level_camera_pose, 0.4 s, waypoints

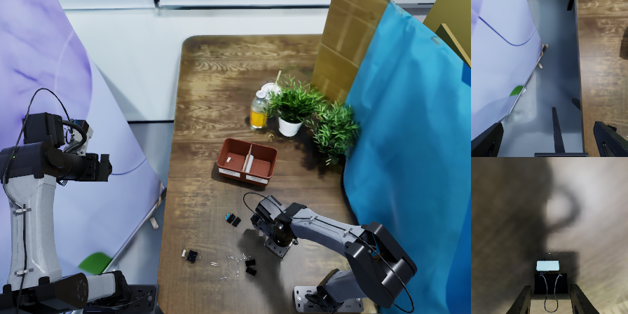R 155 943 267, 1 100 -1, 64 0 77, 41. L -371 653 385, 0 89 46, 100 0 0, 92. Camera 965, 1 84 55, 100 -1 0
R539736317501600499564500577041 L407663346500589546600500500092

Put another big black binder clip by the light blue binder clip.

R535726319490599511569499573040
